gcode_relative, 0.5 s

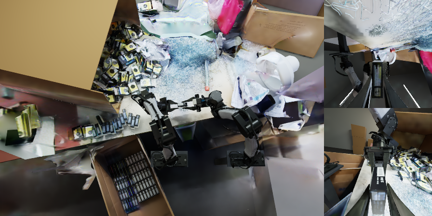R 309 148 138, -10 99 -3, 98 11 17, 30. L 305 194 131, 17 -87 -46, 98 10 17, 22. Camera -53 281 1437, 26 0 -97, -1 -100 0

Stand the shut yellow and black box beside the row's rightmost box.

T1 G91 G1 X0.6 Y-12.1 Z-0.8 A0.0 B0.0 C0.0 S39.9
T2 G91 G1 X0.2 Y-2.6 Z0.7 A0.0 B0.0 C0.0 S19.7
